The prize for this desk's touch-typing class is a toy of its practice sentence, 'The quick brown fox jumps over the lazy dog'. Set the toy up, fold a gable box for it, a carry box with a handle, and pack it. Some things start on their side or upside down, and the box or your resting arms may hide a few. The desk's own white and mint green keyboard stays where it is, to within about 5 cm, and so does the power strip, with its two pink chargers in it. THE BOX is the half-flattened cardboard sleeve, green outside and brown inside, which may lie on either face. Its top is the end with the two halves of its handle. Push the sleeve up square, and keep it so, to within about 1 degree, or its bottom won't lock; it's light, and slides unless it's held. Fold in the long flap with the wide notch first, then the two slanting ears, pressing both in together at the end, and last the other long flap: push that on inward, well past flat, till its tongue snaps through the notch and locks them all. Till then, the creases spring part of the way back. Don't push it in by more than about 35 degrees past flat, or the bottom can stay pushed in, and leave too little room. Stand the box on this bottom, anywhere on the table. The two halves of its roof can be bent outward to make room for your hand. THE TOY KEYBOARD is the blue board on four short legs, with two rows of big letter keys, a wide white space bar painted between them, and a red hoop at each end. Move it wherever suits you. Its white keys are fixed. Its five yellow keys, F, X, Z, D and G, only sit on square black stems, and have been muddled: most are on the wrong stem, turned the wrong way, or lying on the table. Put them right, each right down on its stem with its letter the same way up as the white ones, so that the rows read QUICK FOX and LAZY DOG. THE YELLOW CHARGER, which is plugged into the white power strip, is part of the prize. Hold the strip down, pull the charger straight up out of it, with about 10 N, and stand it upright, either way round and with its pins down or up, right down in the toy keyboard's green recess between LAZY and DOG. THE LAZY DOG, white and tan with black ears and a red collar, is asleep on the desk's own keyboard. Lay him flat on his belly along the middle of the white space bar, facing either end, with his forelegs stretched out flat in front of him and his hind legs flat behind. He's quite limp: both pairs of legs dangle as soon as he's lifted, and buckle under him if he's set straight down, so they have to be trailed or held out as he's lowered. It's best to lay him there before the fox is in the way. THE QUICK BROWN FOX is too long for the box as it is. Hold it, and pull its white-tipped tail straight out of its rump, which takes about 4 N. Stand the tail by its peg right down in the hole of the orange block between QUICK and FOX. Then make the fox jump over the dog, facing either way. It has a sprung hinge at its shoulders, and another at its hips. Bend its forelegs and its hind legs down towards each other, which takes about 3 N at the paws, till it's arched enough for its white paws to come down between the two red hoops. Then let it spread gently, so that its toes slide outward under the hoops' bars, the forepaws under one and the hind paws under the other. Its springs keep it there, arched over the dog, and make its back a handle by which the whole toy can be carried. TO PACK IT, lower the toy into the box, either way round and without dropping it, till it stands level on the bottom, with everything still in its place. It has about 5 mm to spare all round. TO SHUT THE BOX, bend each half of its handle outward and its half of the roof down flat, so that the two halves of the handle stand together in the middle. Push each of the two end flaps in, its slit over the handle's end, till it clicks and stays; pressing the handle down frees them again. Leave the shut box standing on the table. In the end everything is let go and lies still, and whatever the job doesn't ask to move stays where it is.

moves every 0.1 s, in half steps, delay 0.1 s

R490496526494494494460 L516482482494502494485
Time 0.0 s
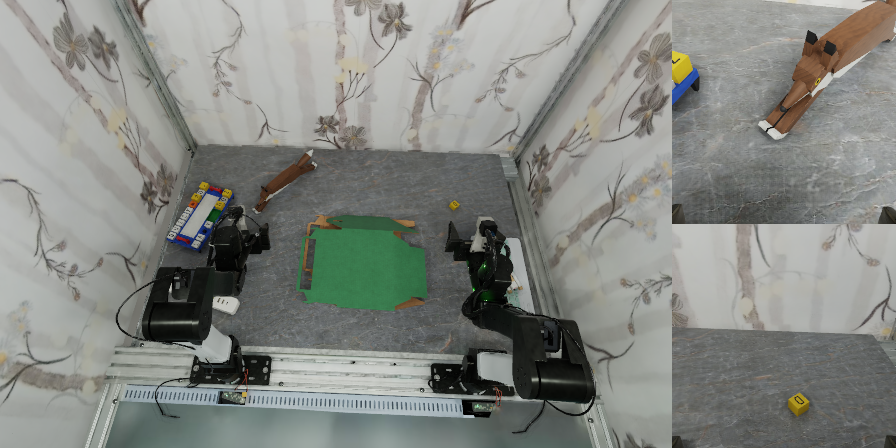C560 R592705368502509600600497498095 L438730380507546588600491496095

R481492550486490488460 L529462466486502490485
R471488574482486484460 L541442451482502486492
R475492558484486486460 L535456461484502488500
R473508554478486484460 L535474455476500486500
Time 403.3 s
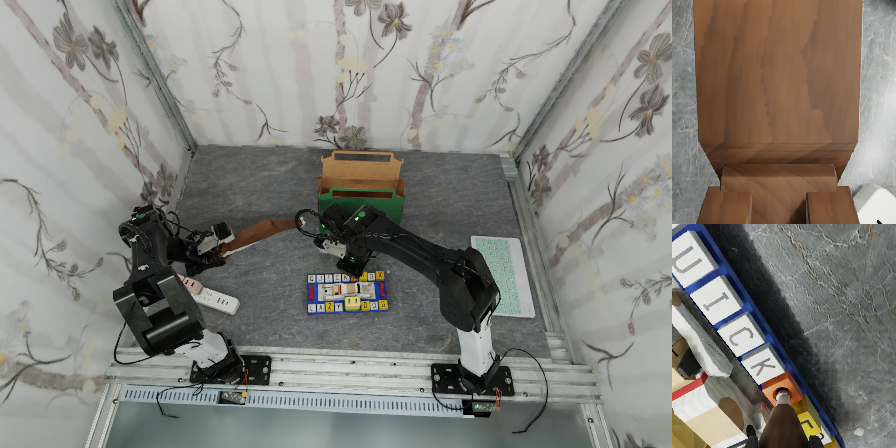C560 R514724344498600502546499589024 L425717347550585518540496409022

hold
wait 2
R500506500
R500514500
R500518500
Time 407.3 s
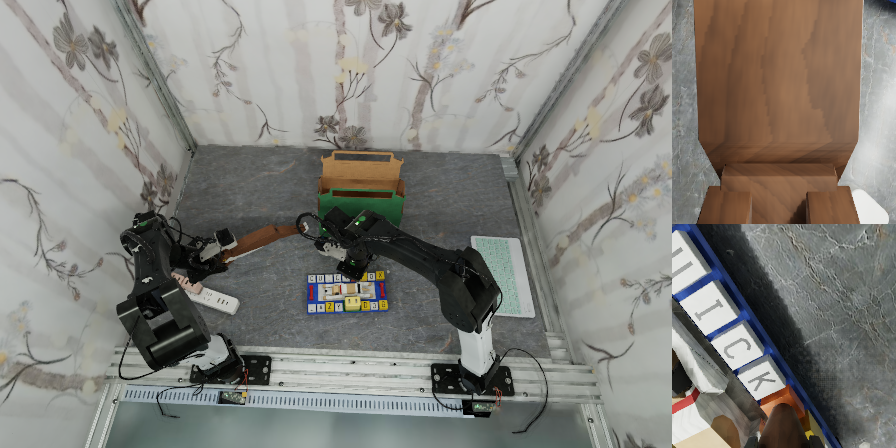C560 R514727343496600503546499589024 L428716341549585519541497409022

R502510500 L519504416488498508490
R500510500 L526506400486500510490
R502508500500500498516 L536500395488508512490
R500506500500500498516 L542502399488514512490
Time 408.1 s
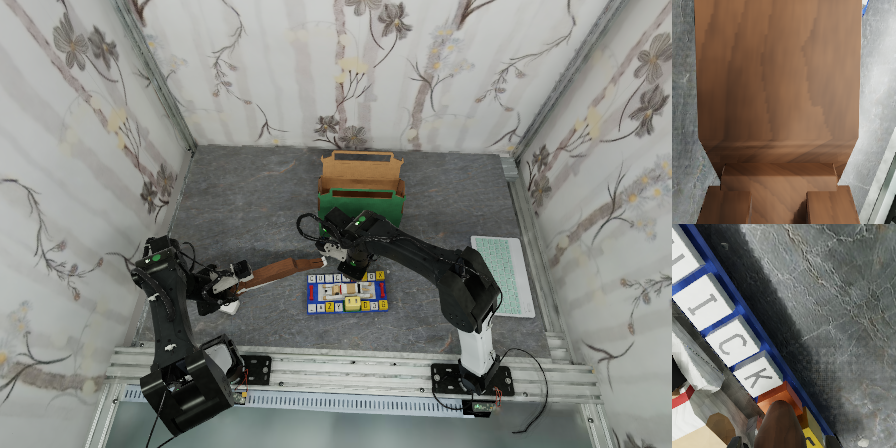C560 R515728343498600503546498589038 L440713320544589514531499405022

R496442500 L567506443488542512490
R494440502 L539510461488524510490
R492432504 L540510481490516512490
R498432498 L548506499496510512490
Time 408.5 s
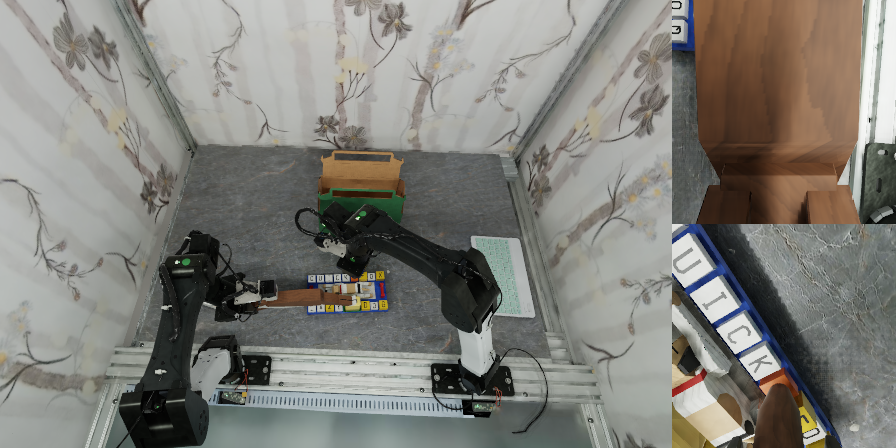C560 R514722344497600503546498589038 L453712313544590499505497400022

R500432496 L556504507500514512490
R500452496 L558500531504504510490
R504480492 L559496553508494510490
R504496492 L567494565512490510490
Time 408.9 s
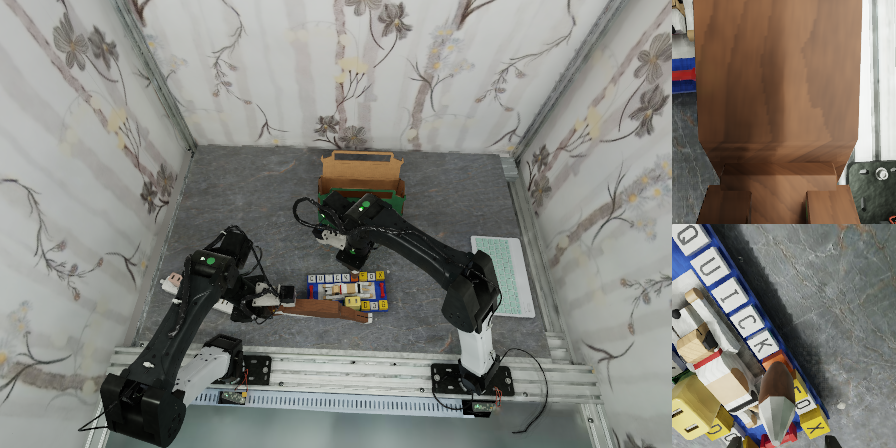C560 R514713344497600504546498589038 L463712310540591489492491401022

R522488510496496506508 L569494575514484508490
R540480525496492512508 L565492585516480506490
R557474535496488518500 L563492591516476504490
R568460531500480526500 L559508591518478502490
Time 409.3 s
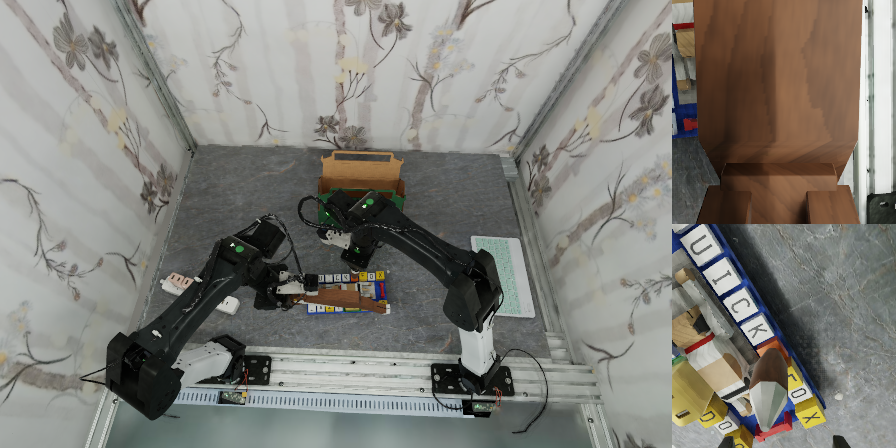C560 R518713346497600501546500589046 L474711317537592488493490401022

R566450521502472532500 L557524589518478502490
R552448499507462534500 L537522569518484500490
R540448487509456536500 L521508554518488500490
R523458464511450534500 L509494542520492498490
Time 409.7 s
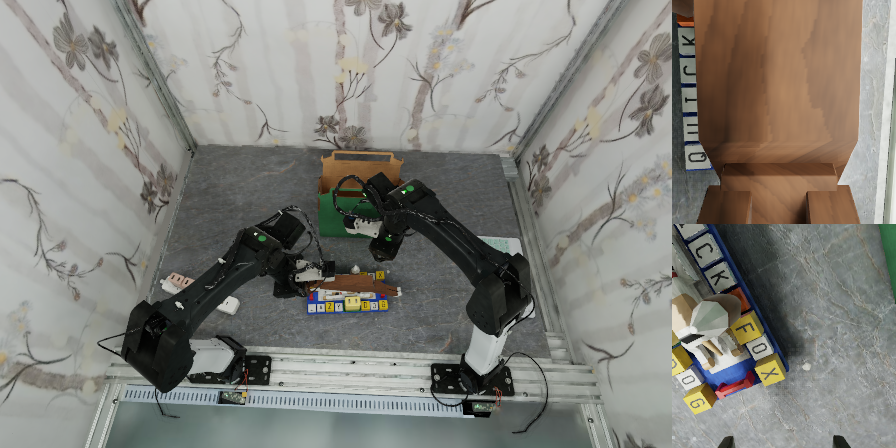C560 R532707349487599500538505592046 L482715325536593491500490400022

R509462452510450532500 L505492534518494500490
R495472464508460526500 L502494530516494500490
R490474468508466524500 L500494528516496500490
R492478472508470522500 L500494528516496500490
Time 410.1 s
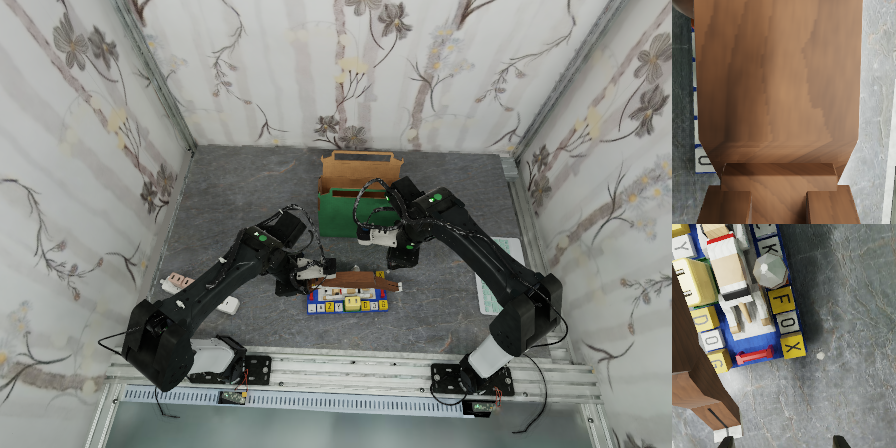C560 R536703342477597499518505598046 L483715326537593492502491400022

R496482468506472520500 L500494528516496500490
R496476472508476520500 L500494528516496500490
R492484480506480518500 L500494528516496500490
R490494484506484516500 L500494526516496502490
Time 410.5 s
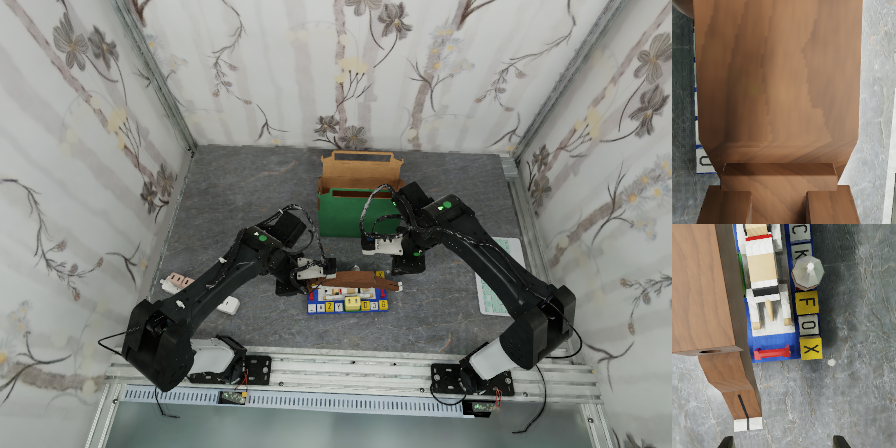C560 R537702337472596498506504600046 L483715326537593493502491400022

R488500488504486514500 L500494526516496502490
R488502490504488514500 L500494522514498500490
R486498490506488514500 L500494520512498500490
R486498490506488514500 L500494518512498500490
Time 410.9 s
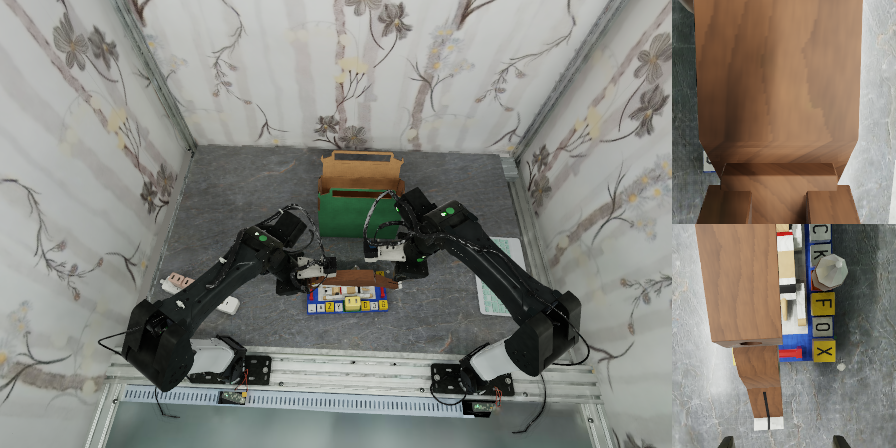C560 R537703334470595497501503600046 L483715327537593495503493400022

R484492494504490514500 L500494518510498500490
R484490498504494514500 L500494518510498500490
R484488502504496512500 L500494518510498500490
R484488500502496512500 L500494518510498500490
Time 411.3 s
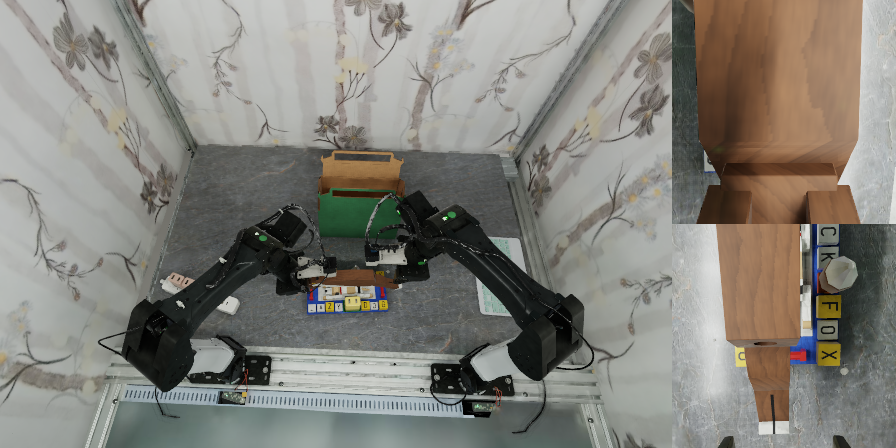C560 R537704333468595497498502600046 L483715327537593495503493400022

R486488500502496510500 L500494518510498500490
R486488500502496510500 L500494516510498500490
R486488500502496510500 L500494512508500500490
R486488500502496510500 L500494508506500498490
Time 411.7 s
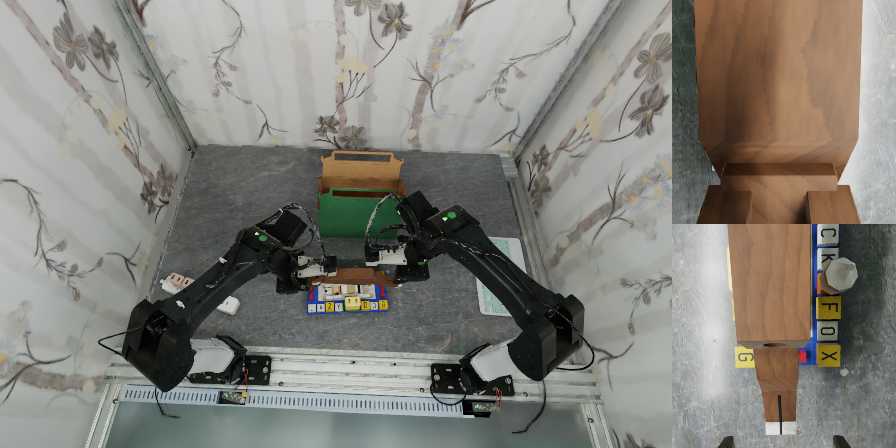C560 R537704333468595497498502600046 L483715329536593497503496400022

R486488500502496510500 L500494506
R486488500502496510500 L500494506
R486488500502496510500 L500494504
R488488500502496510500 L502494502
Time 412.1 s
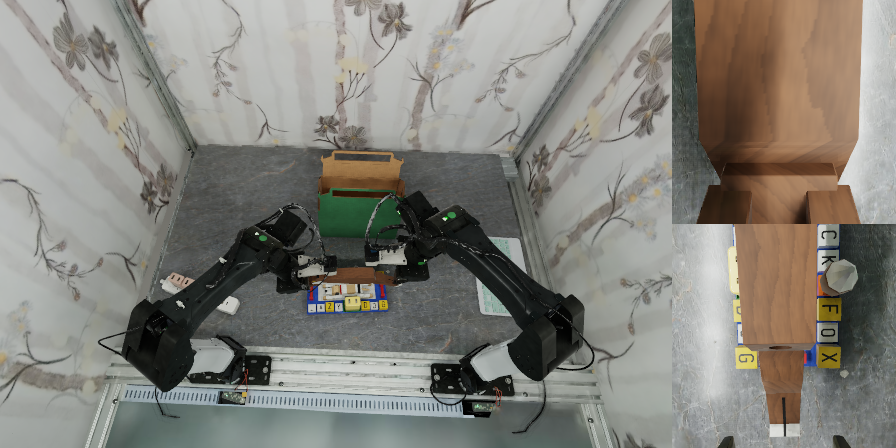C560 R537704333467594497498502600046 L483715329536593498503496400022

R490490500502498506500 L502494502
R494492502 L500494502
R496496502 L500494504
R498496504 L500494504
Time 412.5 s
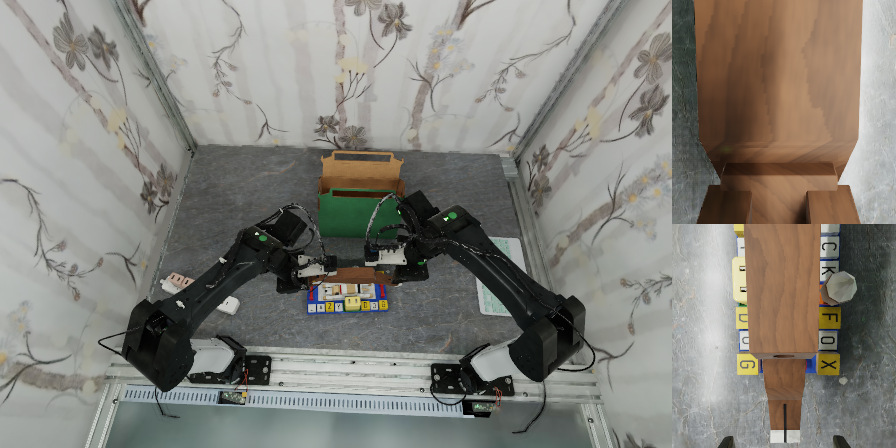C560 R536703333465594497497502600046 L483715329536593498503496400022

R498496502 L500494504
R498496502 L500494502
R498496502 L500494502
R498496502 L500494502
R498496502 L500494504
R498496502 L500494504
R498496502 L500494502
R498496502 L500494502
R498496502 L500494502
R498516502502500508500 L502494502
R500534504502498512500 L502494502
R502536502502498512500 L500494502
R498536506502498510500 L500494502
R492530510504498510500 L500494502
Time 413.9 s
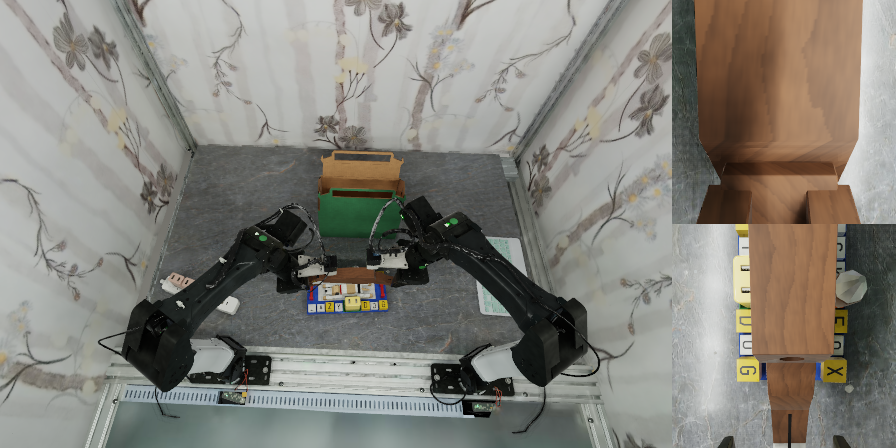C560 R536707332461592497496502600046 L483715329536593498503496400022

R492530506504500508500 L500494502
R494524506502500506500 L500494502
R494520506 L500494502
R494518506 L500494502
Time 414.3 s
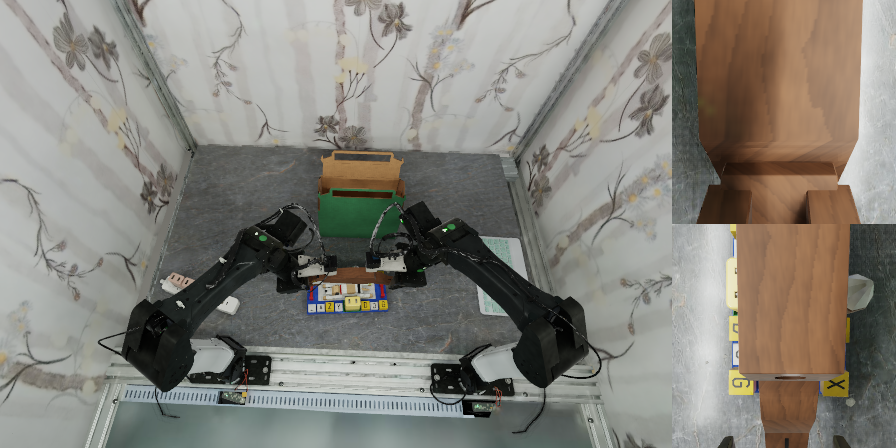C560 R535711333458591498495500600046 L483715329536593498503496400022

R494522502 L500494502
R494526500 L502494502
R492524500 L502494502
R496520500 L502494502
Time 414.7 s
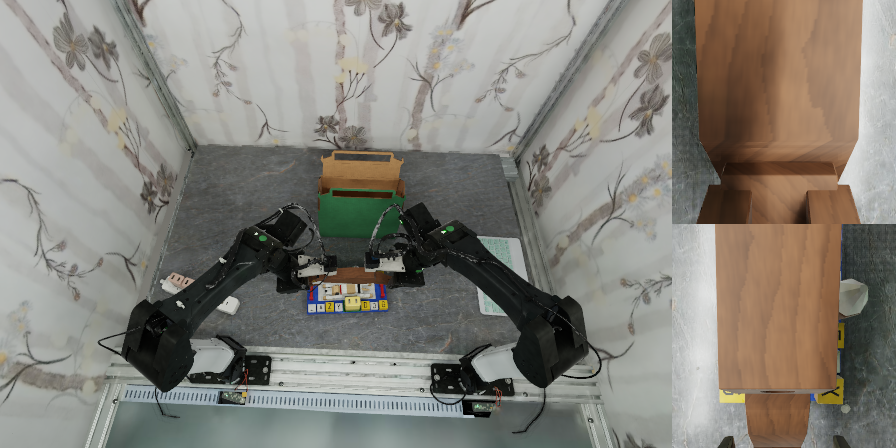C560 R534713334457590499495498600046 L483715329537593498503497400022

R496518498 L500496502
R498518496 L500496502
R500518494494502496500 L500496502
R500516494494502496500
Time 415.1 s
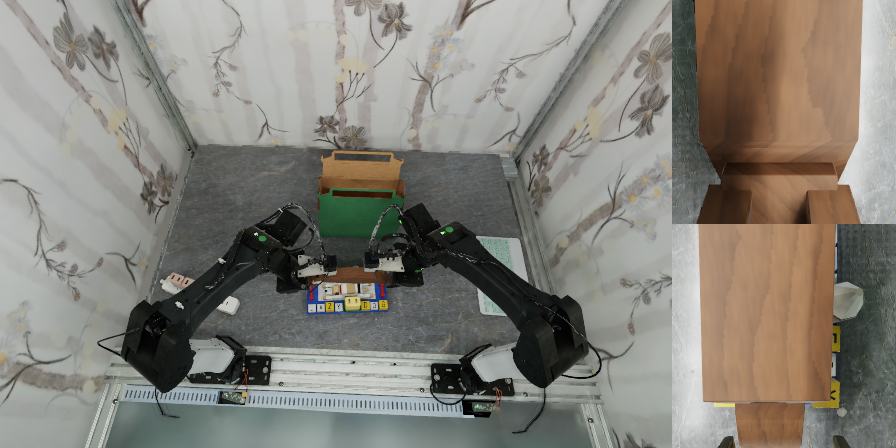C560 R534713334456590500495497600046 L483715329537593498503497400022

R500516494494502496500
R500516494494502496500
R500516494494502496500
R502516496494502496500
R502516496494502496500
R502516496494502496500
R502516496494502496500
R502516496494502496500
R502516496494502496500
R502514496
R502510496
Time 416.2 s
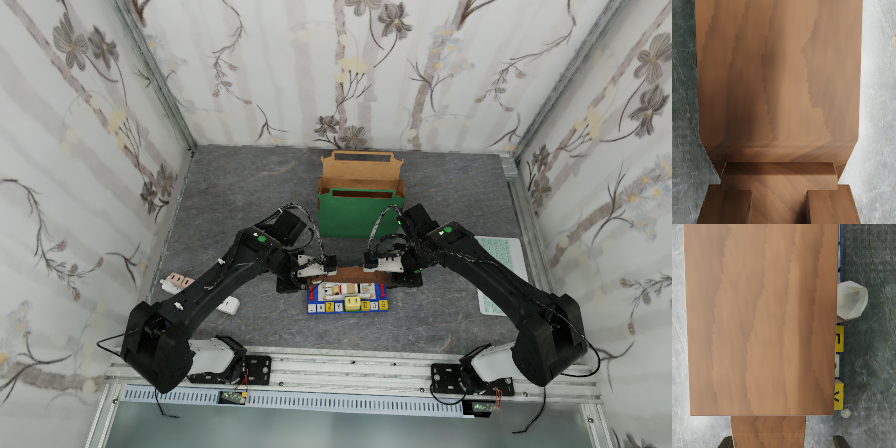C560 R533714334457590499496499600046 L483715329537593499503498400022

R500504498
hold
hold
hold
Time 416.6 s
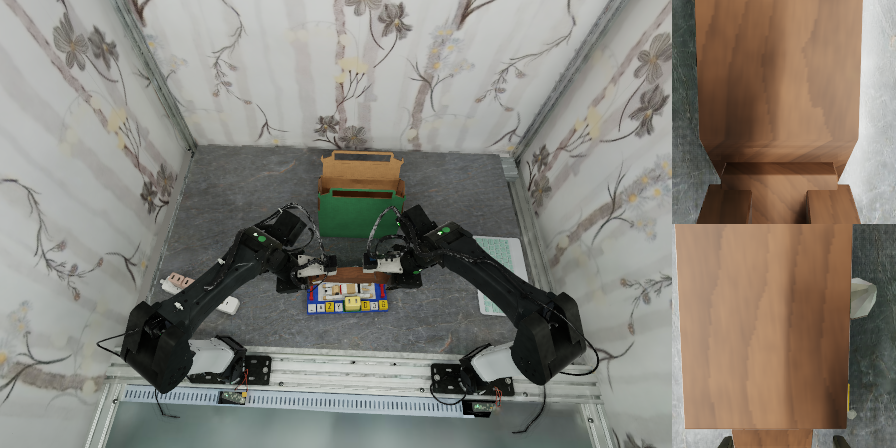C560 R533715333457590498496500600046 L483715329537593499503498400022

R502500500502500500460
R502500500502500500460
R502500500502500500475
R502498502502500500479
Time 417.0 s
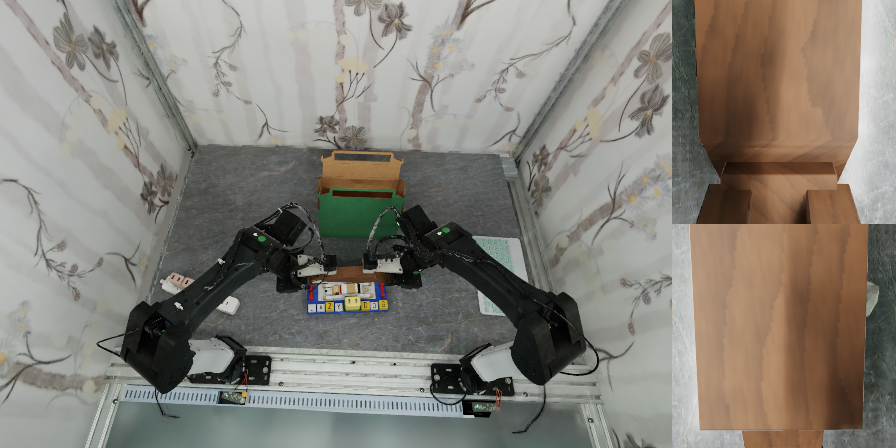C560 R533715333457590498496501600022 L483715329537593499503498400022

R502498502502500500479
R502498502502500500479
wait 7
R494498502502500502490 L504502502500502490490
R486496502500498504490 L508506506502502480490
R480496504500500508490 L512508508502502470490
R474498502498498508490 L518512508501504464490
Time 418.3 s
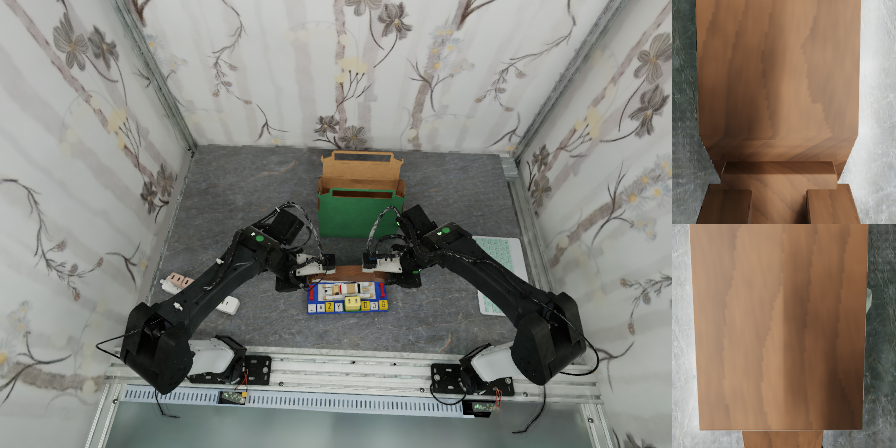C560 R533715334456590499496499600022 L483715330540592500503499400022

R474502500498498518490 L522514504499504460490
R472506498496496528490 L526516502499504458490
R470508496497496538490 L528516500499504458490
R468500498499494544490 L532510502501504454490
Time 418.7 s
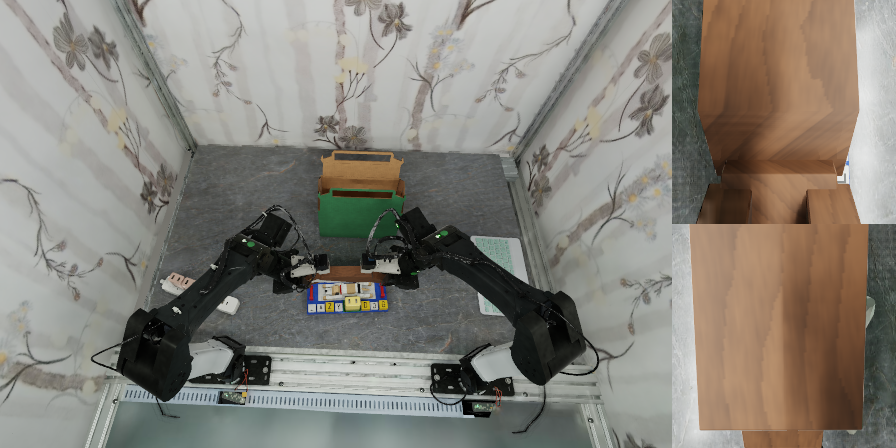C560 R531718334452588498497500600022 L483718330554584500502499400022

R466490501501494548490 L532506506503504454490
R464484503503492550490 L532506506505504454490
R464480503503492552490 L532504506505504454490
R462480501503492552490 L532502504505504454490
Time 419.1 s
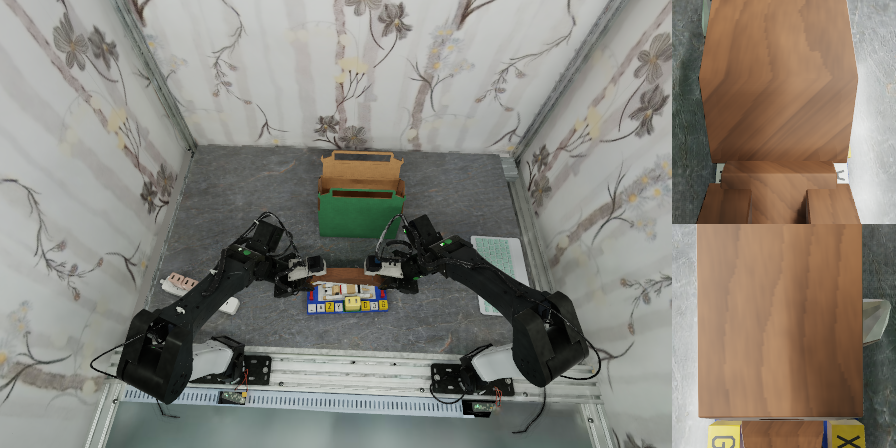C560 R530722333439579497497501600022 L486721330568574499501498400022

R462478501503492552490 L532500504505504454490
R464476501503492552490 L530500504505504454490
R464474499503492552490 L530500504503504454490
R464474499501492552490 L528502504501504454490
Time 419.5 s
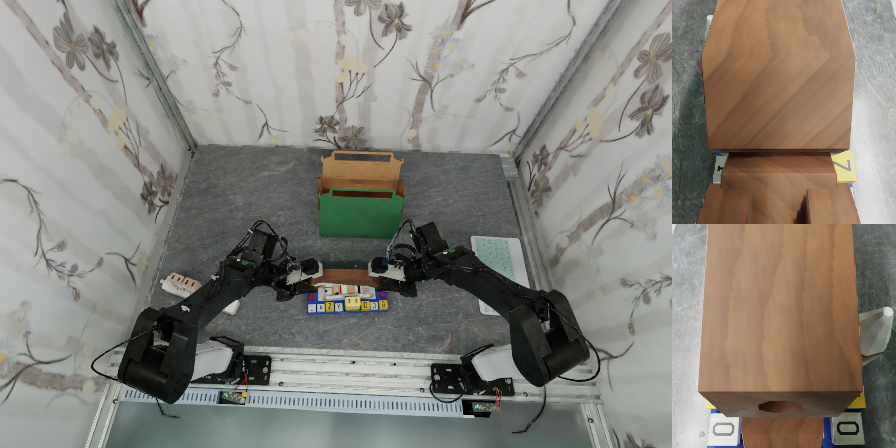C560 R528724333426567498497500600022 L488723330579561500501499400022

R466476499501492550490 L528502504501504456490
R466476501501492550490 L526500504501502458490
R468474500501492542490 L522496504501502466490
R468472502501492542490 L520496504499500466490
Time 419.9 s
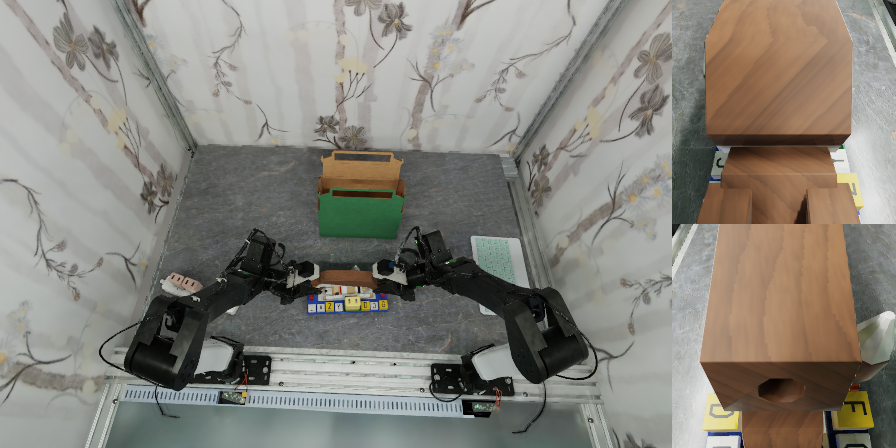C560 R526726332416554498498500600022 L491726330589546500500500400022

R470472504501492542490 L520496506501500466490
R472474502499492538490 L516500502500500472490
R476474502500492528490 L510496504500498482490
R480474502502492520490 L506490504500498488490
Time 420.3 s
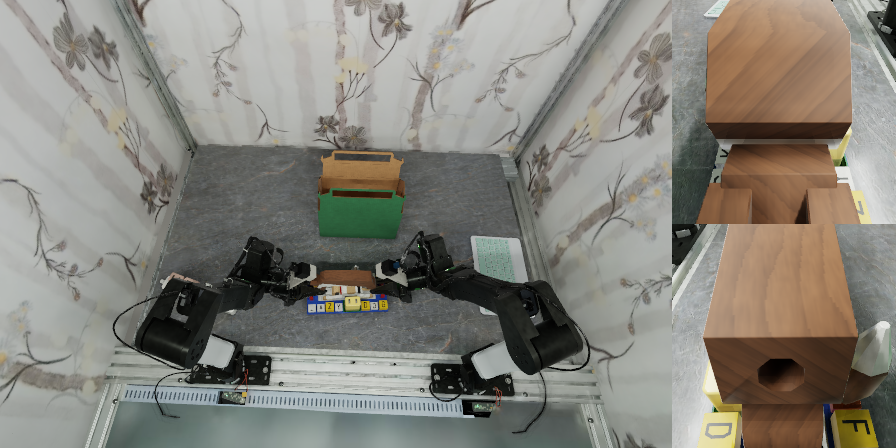C560 R525726332410543498499501600022 L493726330594533500500499400022

R482472502502492516490 L504494504500498494490
R484476498500492514490 L502504500
R486478496498492514490 L500508498
R486478496498492514490 L500510498
